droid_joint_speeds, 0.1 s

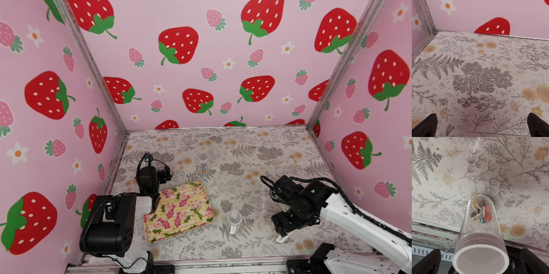R joints 37 64 49 -75 0 18, 124 -213 122, 0 -1 -100, 31 -95 1, 87. L joints -2 93 28 41 -9 -5, 410 317 102, 91 13 -40, 14 -99 1, 95. Camera -104 77 866, 68 0 -74, -3 -100 -2

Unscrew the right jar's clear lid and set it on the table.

[0.00, 0.00, 0.00, 0.00, 0.00, 0.00, 0.51, 0.00, 0.00, 0.00, 0.00, 0.00, 0.00, 0.00]
